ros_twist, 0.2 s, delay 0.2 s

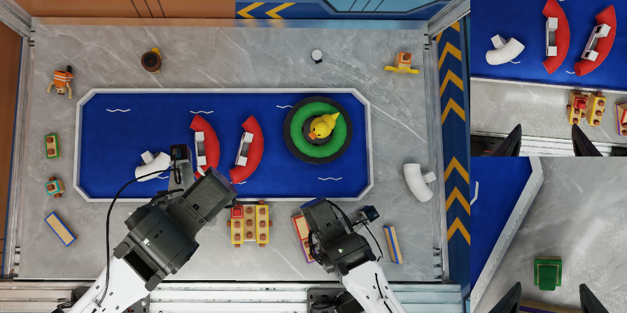R 203 -254 43, 12 -23 -97, -86 -51 1, 57. L 278 74 227, 22 2 -98, 11 -99 0, 53. Camera 301 -10 860, 10 -1 -100, 1 -100 1

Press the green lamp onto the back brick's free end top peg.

right_twist: {linear: {x: 0.003, y: -0.008, z: -0.027}, angular: {x: 0.00, y: 0.00, z: 0.00}}
right_gripper: {position: 0.057}
left_twist: {linear: {x: 0.000, y: 0.000, z: 0.000}, angular: {x: 0.00, y: 0.00, z: 0.00}}
left_gripper: {position: 0.054}
